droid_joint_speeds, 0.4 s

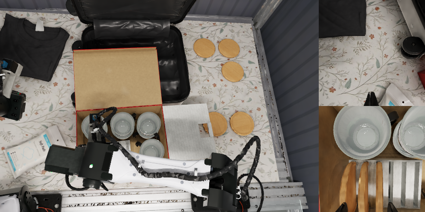R joints 79 114 102 -69 20 73, 140 89 147, 36 8 -93, 8 -100 -6, 45. L joints 7 66 56 -48 12 19, 292 306 182, 54 -15 -83, -26 -97 1, 0. Camera 1 7 886, 35 -13 -93, -4 -99 12

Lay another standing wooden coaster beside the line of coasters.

[0.00, 0.00, 0.01, -0.01, 0.00, -0.01, 0.51, 0.00, 0.00, 0.00, 0.00, 0.00, 0.00, 1.00]
